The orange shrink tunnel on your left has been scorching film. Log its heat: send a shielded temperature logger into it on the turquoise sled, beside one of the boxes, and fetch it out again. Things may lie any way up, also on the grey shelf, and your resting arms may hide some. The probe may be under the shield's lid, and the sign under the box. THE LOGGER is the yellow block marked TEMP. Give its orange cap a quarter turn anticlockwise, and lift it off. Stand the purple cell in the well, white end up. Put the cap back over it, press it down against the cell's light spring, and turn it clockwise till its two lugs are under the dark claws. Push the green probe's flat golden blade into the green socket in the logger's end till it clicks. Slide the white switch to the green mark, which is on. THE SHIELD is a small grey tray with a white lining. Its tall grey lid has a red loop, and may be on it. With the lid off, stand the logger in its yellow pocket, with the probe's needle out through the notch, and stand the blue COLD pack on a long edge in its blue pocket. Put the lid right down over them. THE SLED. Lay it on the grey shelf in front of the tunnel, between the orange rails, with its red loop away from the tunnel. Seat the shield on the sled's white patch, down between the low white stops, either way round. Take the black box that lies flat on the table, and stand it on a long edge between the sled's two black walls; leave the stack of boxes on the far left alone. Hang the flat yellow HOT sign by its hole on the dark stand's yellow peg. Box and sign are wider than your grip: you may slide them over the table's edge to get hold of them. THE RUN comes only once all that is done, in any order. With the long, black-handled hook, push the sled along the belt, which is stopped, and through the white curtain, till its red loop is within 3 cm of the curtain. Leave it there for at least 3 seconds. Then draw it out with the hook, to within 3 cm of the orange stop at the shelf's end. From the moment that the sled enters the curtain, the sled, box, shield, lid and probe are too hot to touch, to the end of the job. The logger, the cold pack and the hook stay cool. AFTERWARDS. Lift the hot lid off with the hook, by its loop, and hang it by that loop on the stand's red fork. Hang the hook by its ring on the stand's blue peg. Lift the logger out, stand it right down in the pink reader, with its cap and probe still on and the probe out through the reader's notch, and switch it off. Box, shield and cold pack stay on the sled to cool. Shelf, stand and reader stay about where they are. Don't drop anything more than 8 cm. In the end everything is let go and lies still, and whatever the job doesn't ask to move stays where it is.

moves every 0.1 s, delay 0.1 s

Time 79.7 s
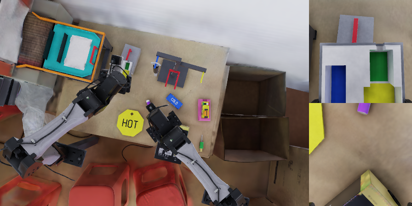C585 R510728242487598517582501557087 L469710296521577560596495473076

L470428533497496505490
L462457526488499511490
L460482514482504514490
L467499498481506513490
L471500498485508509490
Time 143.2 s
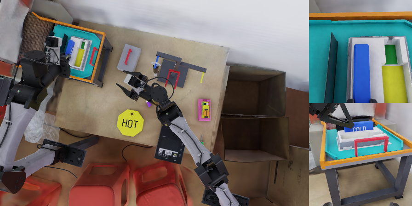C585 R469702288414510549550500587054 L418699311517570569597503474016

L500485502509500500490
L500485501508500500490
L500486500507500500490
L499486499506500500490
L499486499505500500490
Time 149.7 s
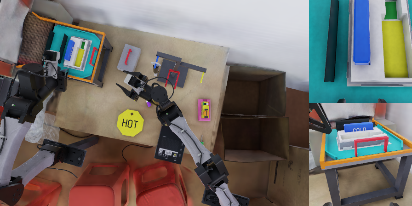C585 R469702288414510549550500587054 L414700297513576563597505475031

L507474523514501496500
L506478519512500496500
L505483515509500497500
L504489511507500498500
L503493508505500498500
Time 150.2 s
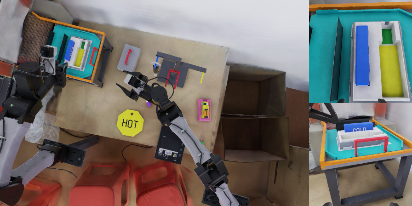C585 R469702288414510549550500587054 L415694302515569571597505475031

L502496505503500499500
L501499502
L501502500
L500503499
L500503499
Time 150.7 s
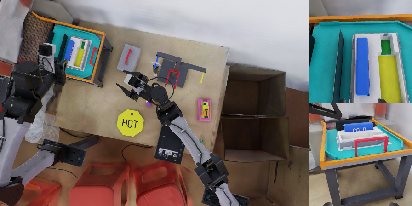C585 R469702288414510549550500587054 L416692304516565574597505475031

L500503499
L500503499
L500503499
L500503499
L500503499
L500503499
R519487494503504501500 L497495499498497499500
R538474488505508502500 L493487498496493499500
R551466484506510502500 L509482477498494496540
R557448488510512503500 L525485455499495495540
R561450490510513502500 L535492434498496493540
R563465487507514499500 L531493426498495493522
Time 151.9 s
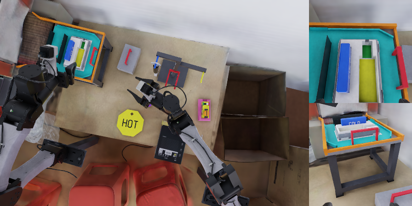C585 R483699281418513555556501583054 L425685298522563575596498473075

R568485483501515495500 L522498428497492493513
R574498481497517492500 L517505431495490494500
R580509479492518488500 L514511433494489496500
R585518477487519484500 L511512434494489496500
R584531475481518480500 L509513437495489497500
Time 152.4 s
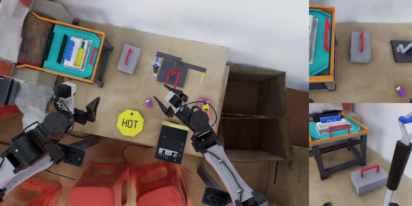C585 R511692273430519569570498571054 L446678266538559571592482466091

R582543473475517478500 L507512440497488496500
R575550471469515477500 L509511442500488493500
R571554469465514476500 L514510444502489490500
R564550468464512477500 L520513445503489487500
R560538470465510479500 L524516447503490483500
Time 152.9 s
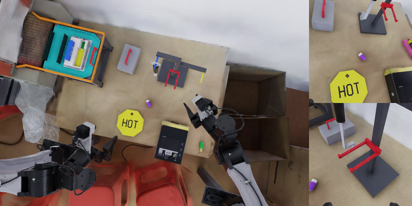C585 R540701265453552572583498556054 L461683233549560563587469462091

R554524471467508482500 L527523449502489479500
R550519471468506484500 L529529452500490476500
R544517478471505487500 L532538458498489473500
R539520484472505489500 L534542462496490470500
R526523486478503492500 L534541471494489469500
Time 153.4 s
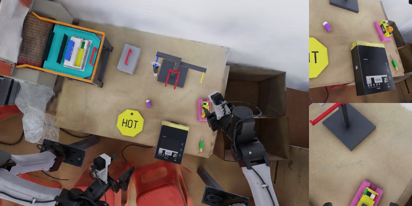C585 R558702261471576558588498547054 L475697206561553559578448465091

R516522485483502494500 L533538476493490468500
R508520484487500496500 L532532484492490469500
R505516489490500497500 L529530489492490470500
R504513493493500497500 L527527494492490472500
R504512495494500497500 L524527497493490473500
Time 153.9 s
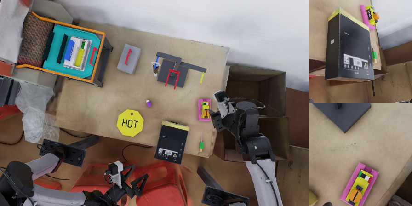C585 R563704258475584548589500545054 L489716194572540557560423480091

R504511496495500498500 L521526500493490475500
R503508498496500499500 L519525503494490476500
R502503499 L516523506495490478500
L514522508496491479500
L511521511496490480500
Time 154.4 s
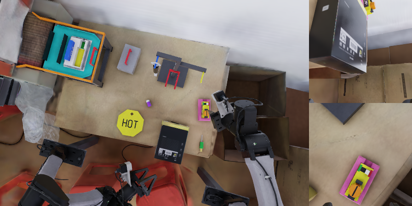C585 R564708257477587544589501545054 L500728189578528555538408494091

L510520514496490481500
L510524514498491485500
L511527512500492489500
L512517514501493493500
L511506517502494495500
